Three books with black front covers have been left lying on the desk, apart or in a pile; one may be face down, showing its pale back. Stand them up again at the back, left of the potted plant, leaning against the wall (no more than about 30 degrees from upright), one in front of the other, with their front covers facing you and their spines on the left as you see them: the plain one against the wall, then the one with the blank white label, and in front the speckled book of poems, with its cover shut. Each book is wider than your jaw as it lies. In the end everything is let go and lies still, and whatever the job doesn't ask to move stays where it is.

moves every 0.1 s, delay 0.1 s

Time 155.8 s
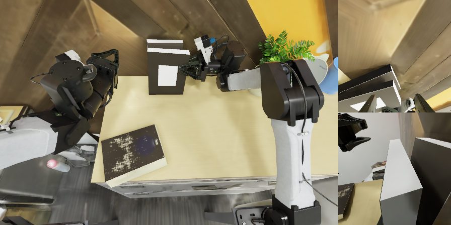C558 R514607367400499495495517598020 L467583348520509598527404503049

R502508500 L499506502498503506500
R502508501 L500506502498503506500
R502509501 L499506502498503506500
R502509501 L500504502499502505500
R502509501 L501502501500502503500
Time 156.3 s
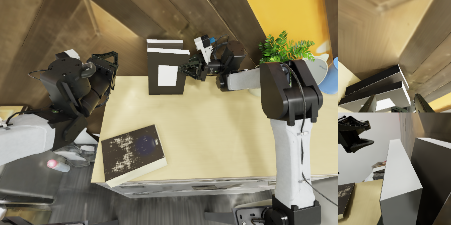C558 R514607367400499494494517598020 L465586350521514597534406506049

R502509501 L503500500
R502509501 L502500500
R502509501
R502509501
R502509501
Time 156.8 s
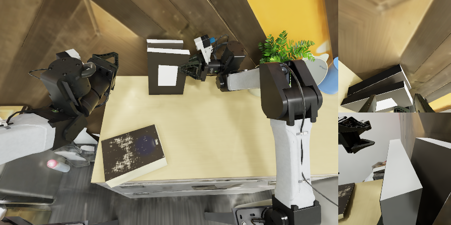C558 R514607367400499494494517598020 L465586350522515596536407506049

R502509500
R501509500
R501509500
R501508500
R502508500
R501508500
R501508500
R501508500
R501508500
R501508500
R501508500
R501508500498501499514 L494511502495501507517
R501508500 L487522504490503513517
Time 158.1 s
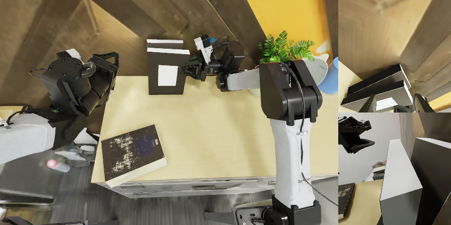C558 R514607367400499494494517598020 L465587350522515596537407506053

R501507500499501499508 L482531504487505518509
R500495498 L482531503487508519500
R498486496502498501505 L482532499487510519500
R498486495502497501506 L481531497487512518500
R504488496500497500510 L480530493486513517500
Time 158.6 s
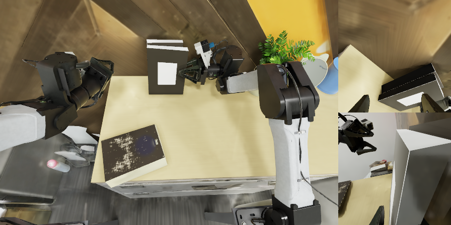C558 R515612368400499497497518598034 L455600351521539590557420522066

R509490497499498500507 L479530491485515515500
R509490498 L488518493491512510500
R513489502501500500513 L488517490492513508500
R516489503501500500513 L486521485489514508500
R514489505501501500507 L485519486490512507500
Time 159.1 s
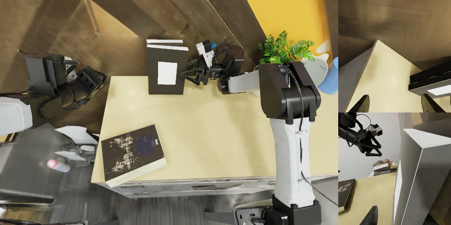C558 R517612367400499494494520598051 L446611347524559577571435527066

R517489510 L485516484491514505500
R517489511 L484517480490515503500
R514489511 L483517480490515502500
R512489508 L484516478491516500500
R512489506 L485516475492517498500
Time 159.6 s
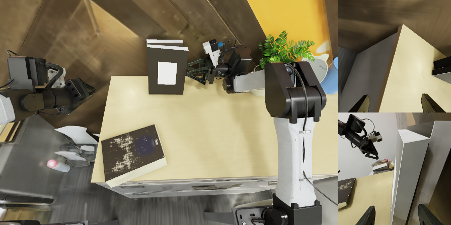C558 R523612369400500497497521598054 L435619340529573562578444528066

R514491505 L484516472492517497500
R514496497499499501500 L486516470493517495500
R512501488497500501500 L488515469495517493500
R510509481492501501500 L488515468496517492500
R507511484489500500500 L495509478499514494500
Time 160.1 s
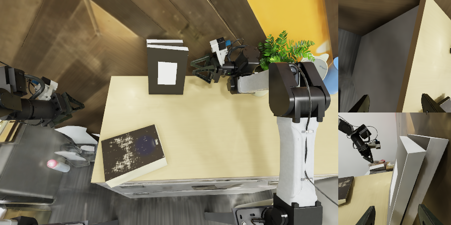C558 R527610367400499498498514599054 L425627327542579545579444525066

R504509481488502500500 L498510477499514492500
R503510474489503500500 L498511471499514490500
R502507467492505500500 L494516464497513488500
R501491481501505500500 L498510475500510491500
R498487482506506499500 L503509476501511490500
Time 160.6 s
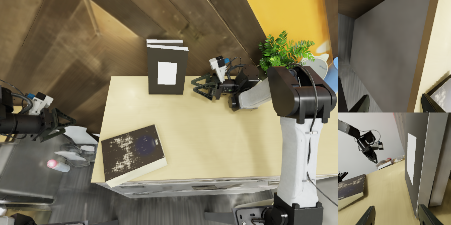C558 R529620355400499500500535594054 L420634316555576533575437520066

R495491477507506497500 L506510470500511488500
R494498468508507496500 L504514463498511485500
R495494480513505497500 L504509475501508489500
R491498480514503494500 L507506476503508488500
R489503476511502491500 L510504472502508486500
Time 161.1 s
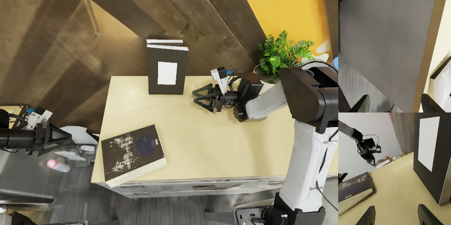C558 R529623344400504507508540591054 L419639305568569525567428516066

R487503471516501490500 L510506468500508484500
R484499476525498487534 L511504465503507481500
R482501481525496485534 L513501464505507478500
R478494492530492483516 L514496466507506476500
R474489501531489483500 L515493469509505476500
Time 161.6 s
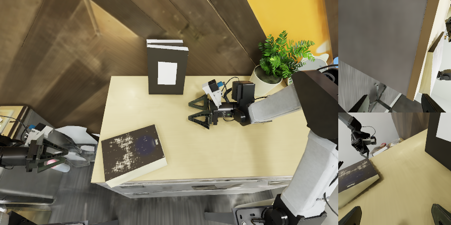C558 R524629331402521506514538591088 L421641291585550516548414516066

R471480509534486484500 L512489476512502479500
R468474511534484486500 L510488482513500481500
R470473503531482486500 L508488488511499486500
R471474496528481486500 L507490492509499489500
R475476488525481487500 L506492496506499493500
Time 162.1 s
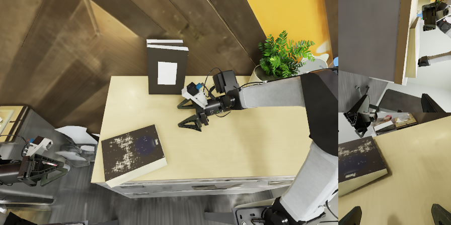C558 R514628326411544492501520598088 L424639282595524518523403508066

R478478484523481488500 L505494497503499495500
R485480493519486493500 L504494498501499497500
R489481494517488494500 L504494498499499497500
R492482492514489495500 L505494498498499497500
R491480489512488495500 L505494498498499496500
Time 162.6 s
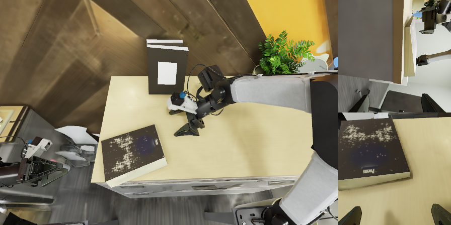C558 R509627316423561480483510598088 L425638281596521519521402502066

R489479495512490498500 L505494498498499497500
R490480499512492499500 L504496498
R492481499510493500500 L503498498
R492480499509494500500 L502498498
R491480500509494501500 L501499499
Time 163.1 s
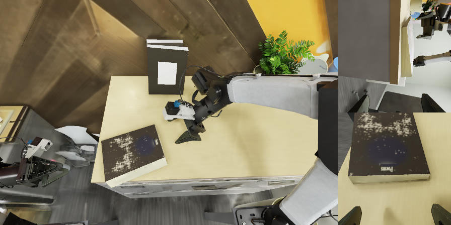C558 R509627310432569475473508596088 L425637281596519520519402504066

R491480502508495502500
R491480502508495502500
R491480501507495502500
R491480501507495503500
R490480504507496504500
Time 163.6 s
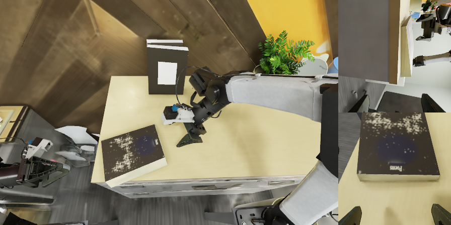C558 R509626307436572472468508594088 L426637281596519520518402504066

R490480506507497505500
R490480507507498505500
R490480507506498505500
R490480507506498505500
R490481507506499505500
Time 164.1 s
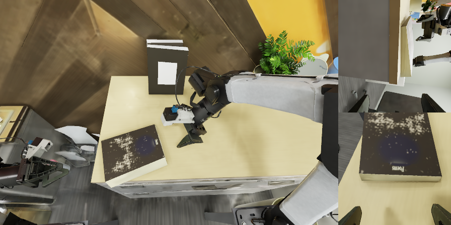C558 R509626307437572472467507594088 L426637281596519520518402504066

R492484505505499504500
R495490502502499503500
R496496501
R498499500
hold
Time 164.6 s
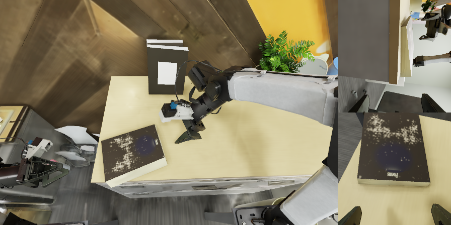C558 R507621308435572475465501594088 L426637281596519520518402504066

hold
hold
hold
hold
hold
R500502500
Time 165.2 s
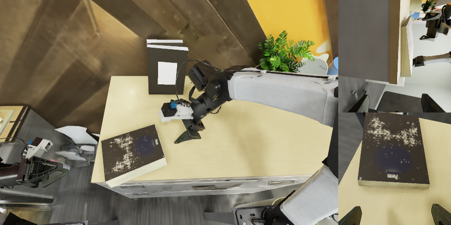C558 R507621308434571475465501594088 L426637281596519520518402504066

R501502500
R500511499 L499499499501500498500
R498520499 L498498497501500495500
R498532497 L497498497503500493500
R500544491496501497500 L496501496504499492500
R504546487494501495500 L497502495504500493500
R505540486493501495500 L497503495505500495500
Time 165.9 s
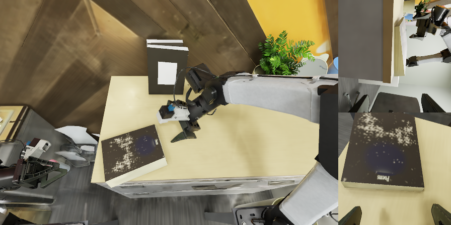C558 R504627311432570478464495593088 L425635281597511522510401505066

R505532489494502495500 L498503496504501497500
R505529490494502496500 L500504497503501498500
R506524490494502496500 L500504497
R507520489494502495500 L500504497
R501516487495502496500 L501503497
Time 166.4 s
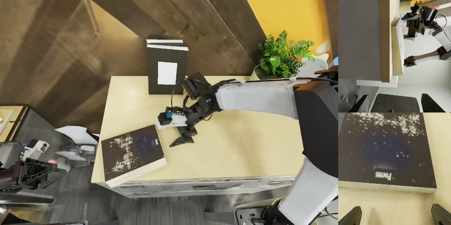C558 R504633310432570477464496593088 L424635280597508523507400503066

R494515485495502496500 L501502497
R489515484495501496500 L500501498
R488515485494500495500
R485516488495498494500
R479513492496497495500
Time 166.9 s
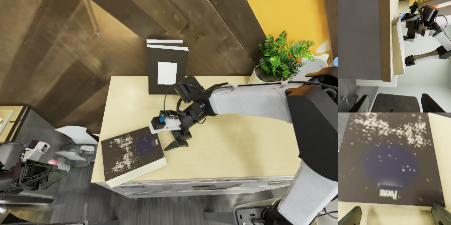C558 R498634306433570474461497592088 L424635280597506522506400502066

R469510491497494496500
R464509489498492497500
R463510486497491497500
R464510486498491497500
R470511486498492497500
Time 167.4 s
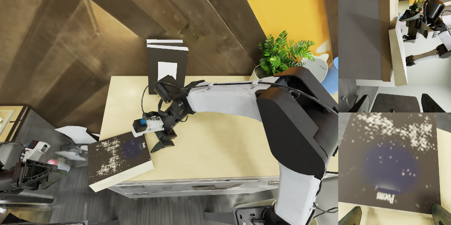C558 R485635304438571466451499587088 L424635280597506522506400502066

R475510488498493498500
R486510491498496498500
R494511494498498498500
R498510495
R499510496
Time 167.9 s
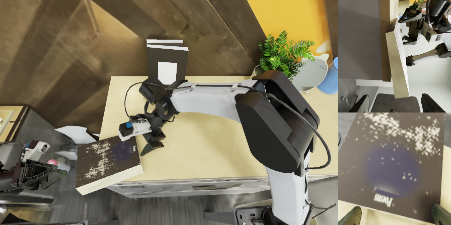C558 R478635302441571462445499584088 L424635280597506522506400502066

R504502499
R510494503
R510485504
R508479506
R505475508
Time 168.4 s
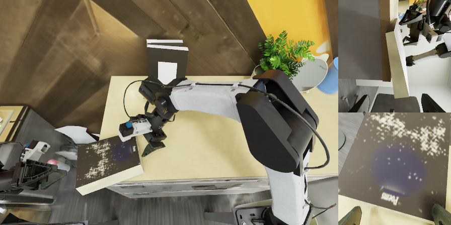C558 R479634300444571458443504582088 L424635280597506522506400502066

R504473510503501502500
R504472510503502503500
R503475510504502503500
R503476510504502503500
R503477509504502503500
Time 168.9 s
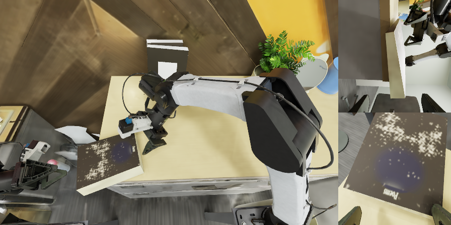C558 R480629300444571457443505582088 L424635280597506522506400502066

R504476509504502503500
R504475509503502503500
R504475510504502503500
R503477509504501503500
R503480508504501503500
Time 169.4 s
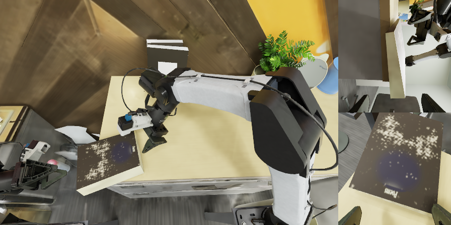C558 R480626301444571457443505582088 L424635280597506522506400502066

R503482508504501503500
R504484508503502503500
R504484508503502503500
R503484508503502503500
R503484507503502502500
R503487505503501502500
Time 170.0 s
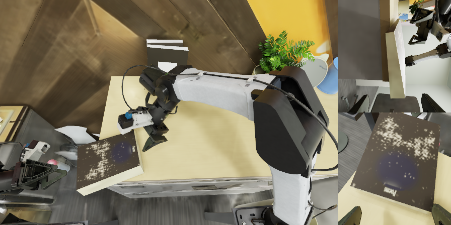C558 R480624302443571458444503582088 L424635280597506522506400502066

R502493503
R501499501
R501503501
R501503500
R501503500
R501503500
R501503500
R501503500
R501503500
R501502500
R501502500
R496499503497504500500 L505502506499501502500
R492495505495507501500 L509504511498502505500
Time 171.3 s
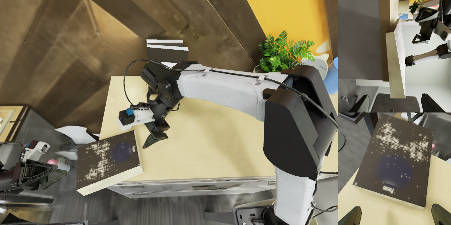C558 R481621303442571460444501583088 L424635280597506522506400502066

R485488508490512502500 L518505520498503508500
R478481512487516504500 L525503529499504510500
R473475513482519505500 L529497531500502509500
R473474511478520505500 L531493529500499506500
R475475509475520505500 L530491522499496502500
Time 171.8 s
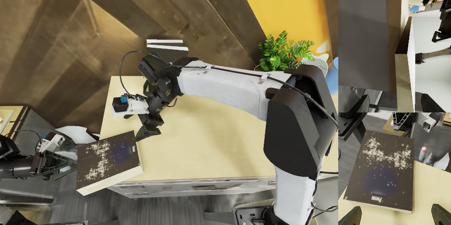C558 R475615308433565465457504590088 L433639286598517512517402502066

R477476508472520504500 L530491517499495500500
R480476507471519504500 L526491514500494499500
R481474506471518504500 L523490512500495499500
R485475504470518504500 L514490510501495499500
R489476502469517503500 L507490509501496499500
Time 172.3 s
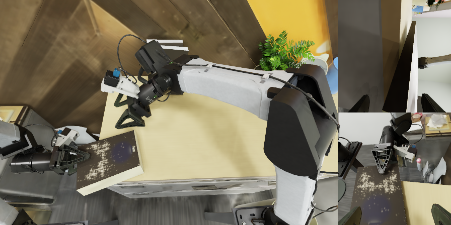C558 R465605313419550469478522595088 L443639289597520512520402505066

R496480498468517502500 L503491507502496499500
R500482496468517502500 L503492506504497500500
R503483495469517503500 L503492505504498500500
R505486494469517503500 L503492505505498500500
R507492494468517502500 L503491504504499500460
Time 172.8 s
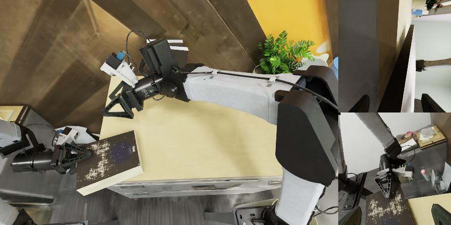C558 R462596316408533477494545589088 L444638291597519515519402507066

R508497496468517502500 L502490503502499500460
R508500498468517502500 L502487502501500500460
R508503500469518502500 L502484501501500500471
R507504502469518503500 L502486500505502502476
R506504503469517504500 L501488497504504503477
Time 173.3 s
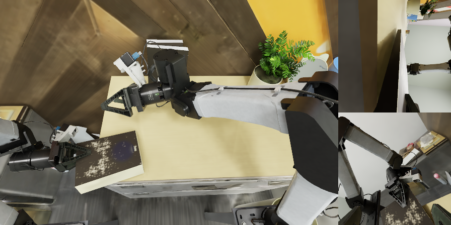C558 R464593316402518487503569572088 L445633292597517518516402508024

R505505504469516505500 L501489497503503502477
R504507505469516506500 L501490497502502501477
R503508506471514506500 L502485497
R501512505472512505500 L502480498
R499516503478508502500 L502483498
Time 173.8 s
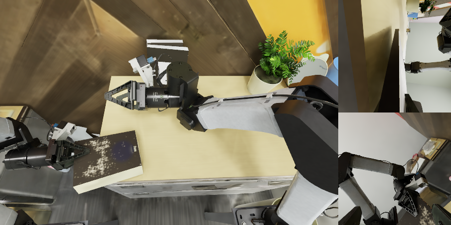C558 R466591318400504501504587549088 L445629292597519516519402505023

R498521500482506499500 L501483500
R497523499487504498500 L501482502
R497523498490503498500 L501480503500497497490
R497522498492503498500 L501480505501497498490
R498522497492502498500 L501481505500497497490
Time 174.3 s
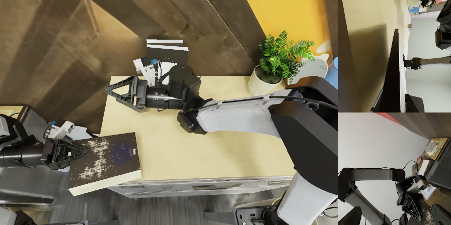C558 R466590320400501507503593537088 L445625290597522513522402503023

R498519498493502498500 L501482505500497497490
R499510500495502500500 L501482506500496497490
R500502501 L500484507501496497490
L500486507500496496490
L500489507499496496490
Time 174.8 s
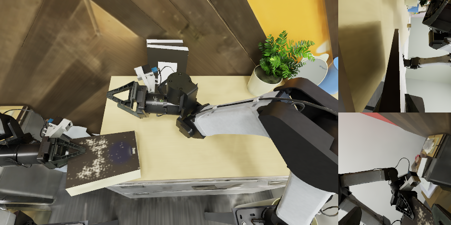C558 R466595319400503509505595530088 L445622290597522513522403502023

L500490507500496497490
L500491508500496497490
L500491508500496497490
L500491508500496497490
L500493507501497497490
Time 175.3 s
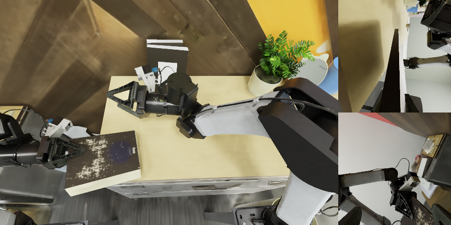C558 R466595319400502509505595530088 L445621290597521513521402504023

L499495506501497498490
L499498504
hold
hold
hold
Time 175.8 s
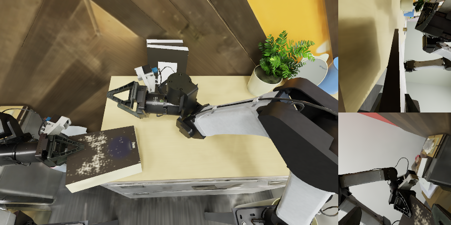C558 R466596319400502509505595530088 L445619292597519516518402504023

hold
R500500499498501501500 L496499507500497502490
R500500499495503502500 L491498514500493503490
R503501498489506503500 L483492525500487505490
R505501497485508505500 L477486531497481504490
R505499499487508504500 L479485526495482500490
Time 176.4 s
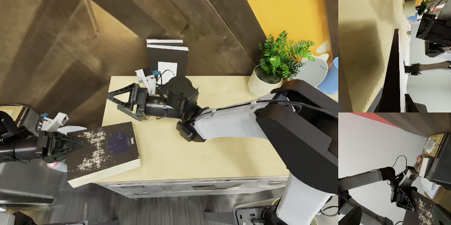C558 R466596317401501511503597525088 L442619296594525522526404498023

R510496495485508506500 L476481522492479497490
R515493490484509509500 L473480521494476497490
R517491489482510510500 L468475518497473498490
R515486491482510510500 L470471510495471494490
R511479498486510510500 L478466504495472489490
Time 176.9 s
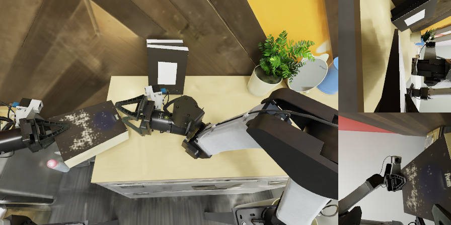C558 R470602312402499521500600504088 L431612306581533549538408499023

R509477502490509510500 L484462500496474485490
R506478504495506508500 L493470498494482483490
R505480504498504506500 L503474494494490480490
R503480503500503505500 L509478494496495481490
R503481502501502504500 L510476493500497484490
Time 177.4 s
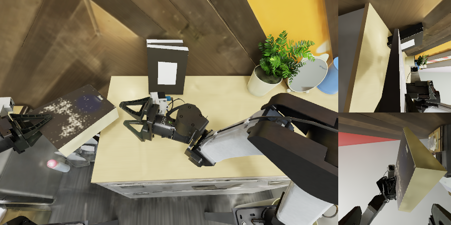C558 R472601311404496528494600492088 L426601307566528569532406508023

R502481501502502504500 L510474494502499486490
R502480501502501504500 L510478494501501487490
R502483501502501503500 L508485496500501490490
R501489500 L508489496500502492490
R500495501 L508490496501503494490
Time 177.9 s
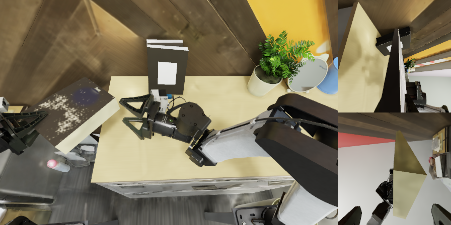C558 R473597312405493530491599494088 L428594305566519573521402507023

L508490496502503494490
L507489497503503495490
L508490496502503495490
L507492497501503496490
L505494498501502497490
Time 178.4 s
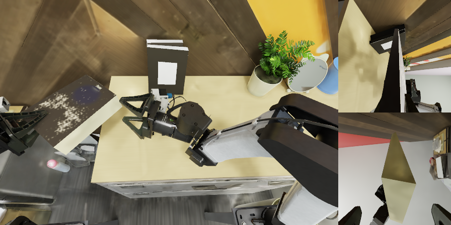C558 R473597312405493530491599494088 L430591304568515572516401506023

L502496499
L501497500
L501497500
L501498500
hold
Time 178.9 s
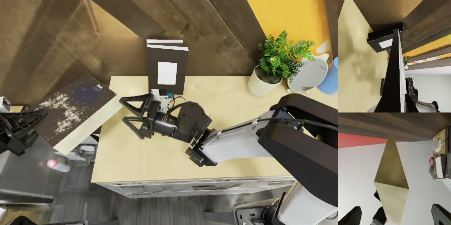C558 R473597312405493530491599493088 L431590304569514571514401505023

hold
hold
hold
hold
hold
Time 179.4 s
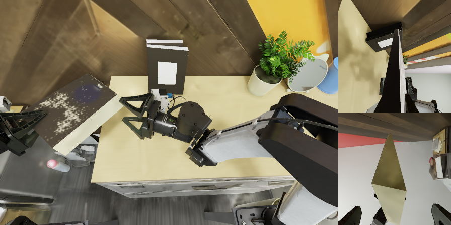C558 R473597312405493530491599493088 L431590304569513571514401504023

R492497503
R484494506501499501500
R476492508502498502500
R475497508
R481510506
R484518505498500497500
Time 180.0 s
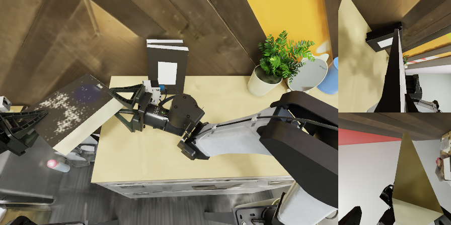C558 R466590314405488528487599497088 L431590304569513571514401504023

R485518506498500497500
R484517507498500497500
R487516506498500497500
R488516505498501497500
R488517505498501497500
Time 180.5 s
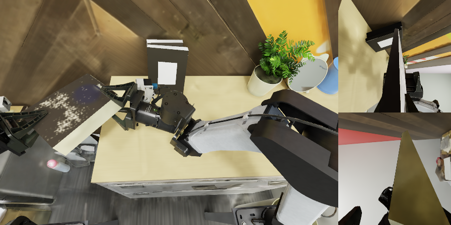C558 R462590315404489527487599496088 L431590304569513571514401504023

R488517505498501497500
R488518506498501497500
R491518505
R493518504
R495519503499500497500
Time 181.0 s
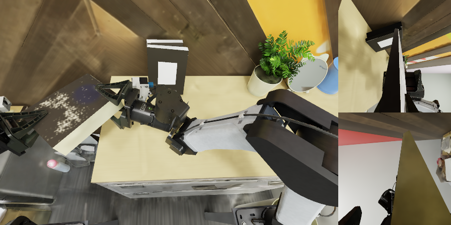C558 R459589316405489528487599496088 L431590304569513571514401504023

R495519503499500497460
R495519503499500497460
R495518503499500497460
R498507503500500500460
R499505501500500500461
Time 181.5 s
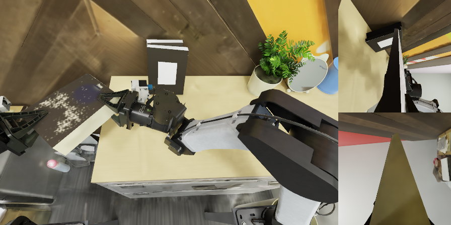C558 R458593316404491528490599495040 L431590304569513571514401504023

R499504501499500500461
R499503501499500500461
R499503501
R500503500
R500502500
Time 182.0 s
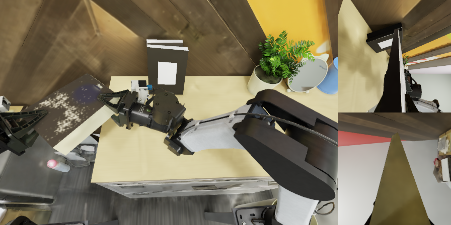C558 R458593316404491528489599495040 L431590304569513571515401504023

R500502500
R500502500
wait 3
L501499500500501500530
L501499500500501500530
L500499500500501500523
R502489500 L498500502
R502489500503500502490 L498499503
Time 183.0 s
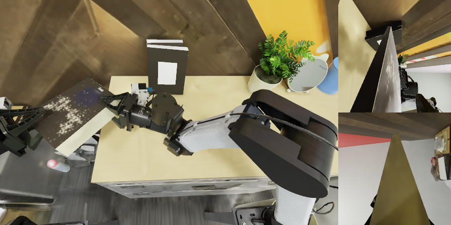C558 R457597317404494528491599492040 L432590303570512570513401505052

R502489500503500502490 L497499503
R502489500 L497499503
R502490500 L497499503
R501490500 L495499501
R501491499 L493499499
